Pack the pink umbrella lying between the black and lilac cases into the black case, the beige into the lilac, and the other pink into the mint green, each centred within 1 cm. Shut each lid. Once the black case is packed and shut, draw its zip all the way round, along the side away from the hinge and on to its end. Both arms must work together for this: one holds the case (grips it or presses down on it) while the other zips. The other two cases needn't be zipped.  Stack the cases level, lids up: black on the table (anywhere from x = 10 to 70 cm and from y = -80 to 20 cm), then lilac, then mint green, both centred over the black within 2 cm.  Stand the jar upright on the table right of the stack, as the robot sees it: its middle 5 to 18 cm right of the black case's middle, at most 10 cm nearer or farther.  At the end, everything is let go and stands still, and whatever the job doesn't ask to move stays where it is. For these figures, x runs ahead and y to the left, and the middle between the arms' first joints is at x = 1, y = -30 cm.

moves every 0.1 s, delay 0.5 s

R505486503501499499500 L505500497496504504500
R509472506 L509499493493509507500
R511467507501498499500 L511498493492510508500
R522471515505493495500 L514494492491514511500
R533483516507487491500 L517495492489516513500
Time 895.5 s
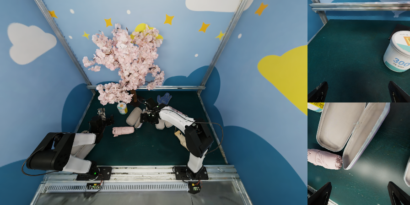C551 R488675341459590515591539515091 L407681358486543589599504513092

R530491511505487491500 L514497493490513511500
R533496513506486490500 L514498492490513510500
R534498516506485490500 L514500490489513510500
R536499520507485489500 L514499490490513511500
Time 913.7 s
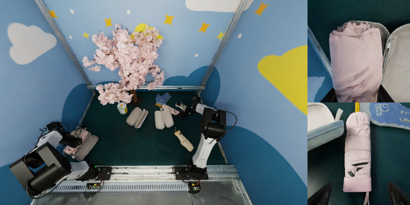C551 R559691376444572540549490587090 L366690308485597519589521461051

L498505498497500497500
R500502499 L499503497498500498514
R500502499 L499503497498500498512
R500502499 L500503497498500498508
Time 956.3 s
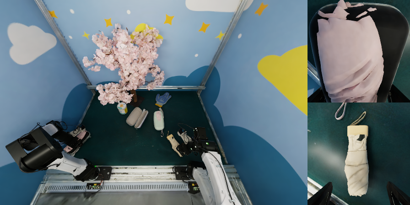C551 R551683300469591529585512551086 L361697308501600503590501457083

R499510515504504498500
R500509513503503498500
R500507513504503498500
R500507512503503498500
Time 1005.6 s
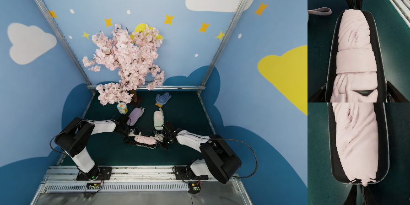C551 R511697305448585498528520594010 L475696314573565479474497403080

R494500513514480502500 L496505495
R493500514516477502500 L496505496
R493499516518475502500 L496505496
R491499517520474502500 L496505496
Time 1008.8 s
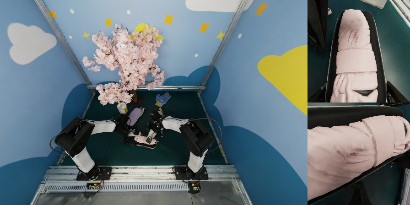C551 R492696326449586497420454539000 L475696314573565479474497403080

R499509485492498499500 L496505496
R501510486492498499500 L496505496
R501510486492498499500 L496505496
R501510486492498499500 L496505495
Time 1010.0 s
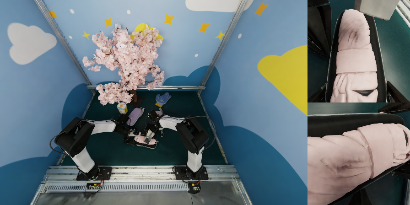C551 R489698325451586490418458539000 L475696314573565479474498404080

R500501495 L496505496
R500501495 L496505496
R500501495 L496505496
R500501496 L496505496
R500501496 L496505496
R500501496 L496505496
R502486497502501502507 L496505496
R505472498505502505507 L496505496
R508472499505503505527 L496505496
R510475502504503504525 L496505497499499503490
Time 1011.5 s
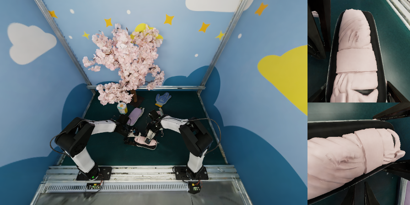C551 R490693323447585491420454538021 L475696313573565477471498404080

R513492510505504499500 L495505500499498503490
R510492511506504499500 L495505500499498503490
R509493512506504498500 L495505500499498503490
R508493512506504498500 L495505500499498503490
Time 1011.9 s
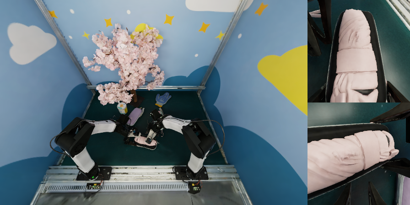C551 R491692322446583490421454540027 L475696313573565477471498404080

R509493513506504498500 L495505500499498503490
R507494512506503499500 L495505500499498503490
R505496513507503499500 L495505500499498503490
R502497513506502499500 L495505500499498503490
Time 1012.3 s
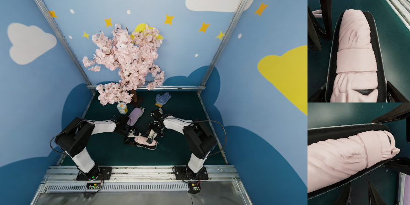C551 R493691322446583489421454541027 L475696313573565477471498404080

R500498511505501500500 L495505500499498503490
R498498509504501500500 L495505500499498503490
R497498507503500501500 L495505500499498503490
R497498505 L495505500499498503490
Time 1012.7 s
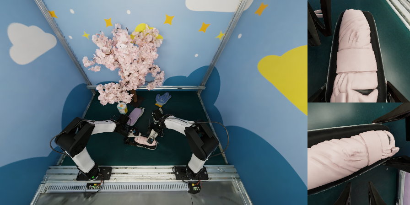C551 R494690322446584490422455542027 L475696313573565477471498404080

R497498503 L495505500499498503490
R498498502 L495505500499498503490
R498498501 L495505500499498503490
R498499501 L495505500499498503490
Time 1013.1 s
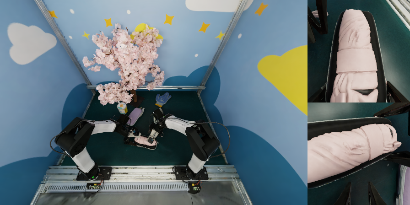C551 R496690323448585494421455542027 L475696313573565477471498404080

L495505500499498503490
L495505500499498503490
L495505500499498503490
L495505500499498503490
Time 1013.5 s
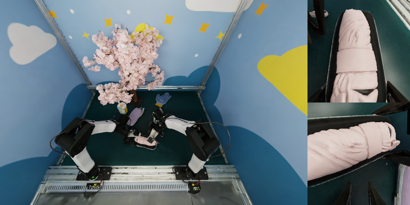C551 R495690324447585495422454541027 L475696313573565477471498404080

L495505500499498503490
L498505500499499503490
L500505500499500503490
L500505500499500503490
L500505500
L499505500
L499505500
L499505500
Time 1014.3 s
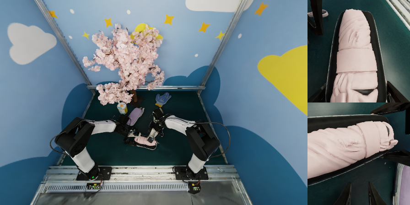C551 R495689324447585495422453541027 L475696313573565477471498404080

L500505500
L500505500
L499505500
R513501497502503501500 L499505500
R525500495505506502500 L499505500
R525500494505506502500 L499505500
R523494496505507503500 L499505500
R518493500506507503500 L499505500
R520496497505508503500 L500505500
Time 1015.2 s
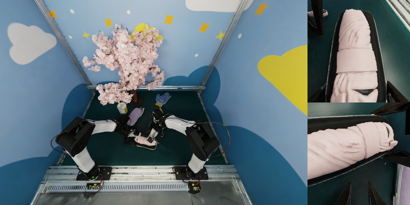C551 R495690324447585495422453541027 L475696313572565476471497404080

R515497497503507502500 L500505500
R512497497500510502500 L499505500
R510497498498513502500 L499505500
R512498496496515502500 L499505500
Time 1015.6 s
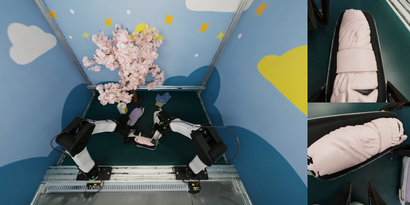C551 R502690322445584500425451545027 L475696313572565476471497404080

R509497498497511502500 L499505500
R509497499497511502500 L500505500
R509498498496512502500 L500505500
R510498495495513502500 L499505500
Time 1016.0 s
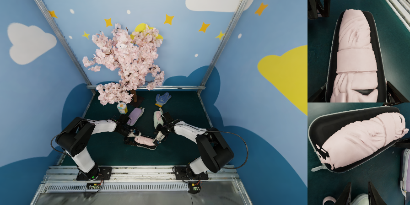C551 R507690321444583505429449549027 L475696313572565476471497404080

R509498495496513502500 L499505500
R507498496497510502500 L499505500
R504498498499507501500 L499505500
R503498499500504501500 L500505500
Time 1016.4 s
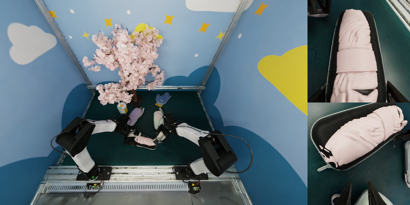C551 R509690321444582508436450558027 L475696313572565476471497404080

R503499499501503500500 L500505500
R503499499 L499505500
R503499499 L499505500
R502499500 L499505500
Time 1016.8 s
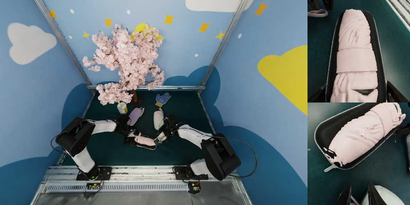C551 R511690320443582509442452566027 L475696313572565476471497404080

R502500500 L499505500
R502501501 L499505500
R502501500 L500505500
L500505500
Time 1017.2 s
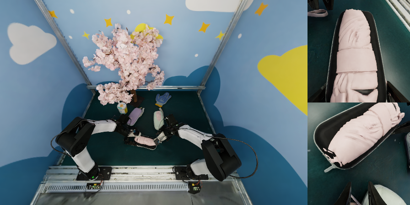C551 R511690320443582510444452567027 L475696313572565476471497404080

L499505500
L499505500
L499505500
R502500497495507502500 L499505500
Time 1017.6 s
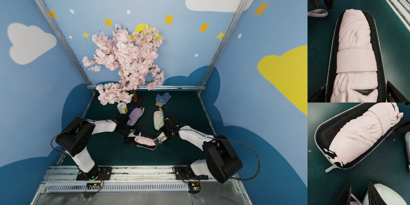C551 R511689319443581511445452568027 L475696313572565476471497404080

R504501495491513503500 L499505500
R506501493487519504500 L499505500
R507500494486522505500 L499505500
R506499494485523505500 L499505500
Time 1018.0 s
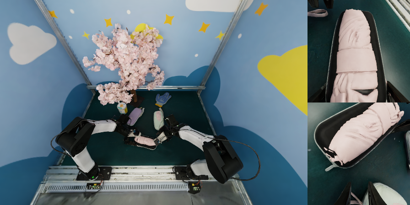C551 R512689320443582512445452568027 L475696313572565476471497404080

R505499493484524506500 L499505500
R504499493484524506500 L499505500
R504500493484525506500 L499505500
R503499493484524506500 L500505500
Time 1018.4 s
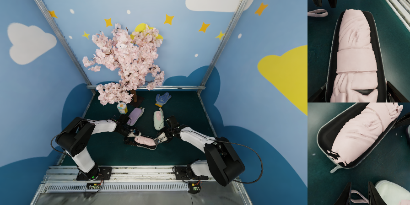C551 R513690318444582512454457577027 L475696313572565476471497404080

R502499493484524505500 L500505500
R501499493483524505500 L499505500
R501500492483525505500 L499505500
R501501490483524505500 L499505500
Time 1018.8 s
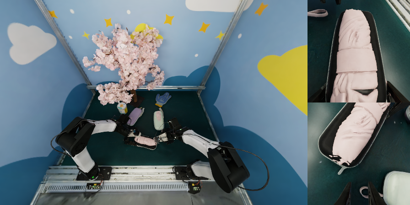C551 R516690315443581514476467591027 L475696313572565476471497404080

R500501490483524505500 L499505500
R498500493487517504500 L499505500
R498500493487517503500 L499505500
R498500492487518503500 L499505500
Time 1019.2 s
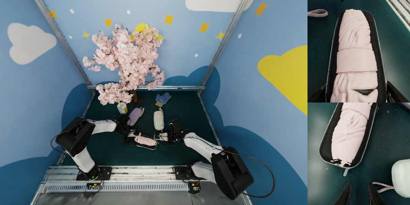C551 R517689313443581516500481598027 L475696313572565476471497404080

R499500493489515503500 L499505500
R499501495492510502500 L500505500
R500502498495505501500 L499505500
R499502498497502500500 L499505500
